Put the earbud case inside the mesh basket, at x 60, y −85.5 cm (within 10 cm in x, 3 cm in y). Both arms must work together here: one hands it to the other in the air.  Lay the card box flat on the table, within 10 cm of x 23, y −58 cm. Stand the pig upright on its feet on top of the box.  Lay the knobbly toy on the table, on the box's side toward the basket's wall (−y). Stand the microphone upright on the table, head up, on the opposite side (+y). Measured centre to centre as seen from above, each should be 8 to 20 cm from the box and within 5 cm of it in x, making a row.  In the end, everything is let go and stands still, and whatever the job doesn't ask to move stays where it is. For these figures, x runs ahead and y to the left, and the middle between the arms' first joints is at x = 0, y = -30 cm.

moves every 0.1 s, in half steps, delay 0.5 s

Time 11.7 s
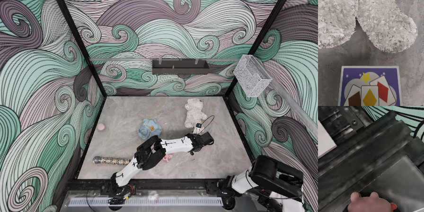C550 R649717273539576552581499441039 L563705353522574564595499468055

L513500504512496496500
L509498505510496497500
L505502505510496499500
L503504504510496499500
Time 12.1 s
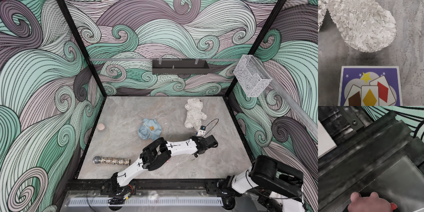C550 R649717273539576552581499441039 L570711352524573564594499466055

L501506504510496501500
L498508502508496501500
L494512501508496503500
L492514501509496505500
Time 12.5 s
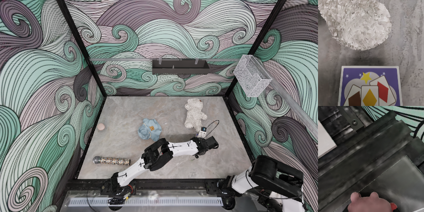C550 R649717273539576552581499441039 L572713352525573564594498466055

L492514501509496505500
L490512501507496505500
L490508501509496505500
L492504499508496503500
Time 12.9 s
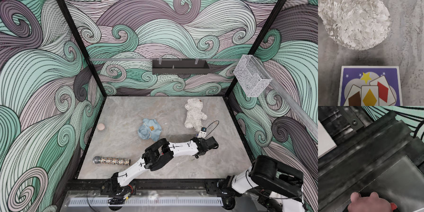C550 R649717273539576552581499441039 L572714352525573564594498466055

L492504501508496503500
L492504501508496503500
L494500501506496503500
L496498501506498501500
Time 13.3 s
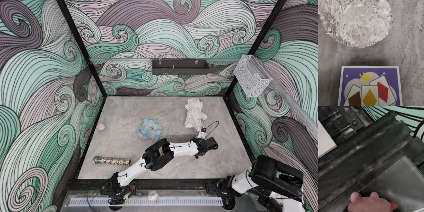C550 R649717273539576552581499441039 L572716352525573564594498466055

hold
hold
L500496502
L502494502
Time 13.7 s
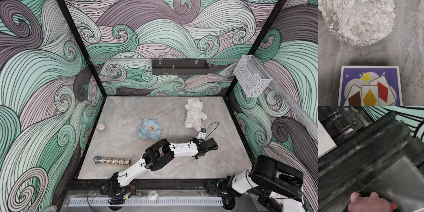C550 R649717273539576552581499441039 L572717352523572565594500467055

L502496500
L502496500
R500488500 L502498500
R498474500 L502500500
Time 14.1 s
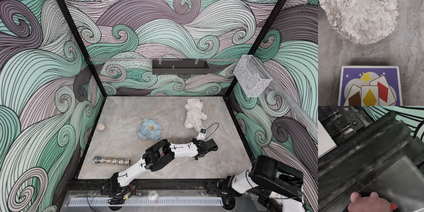C550 R649717273539576552581499441039 L571717352522571567595501467055

R497448504498502502500 L502500500500500500520
R495426509 L502500500498500500520
R484430528496510513500 L500500500498500500513
R465448555493516523500
R452472567494522531500
R442494566493528539500
R440510562492536543500
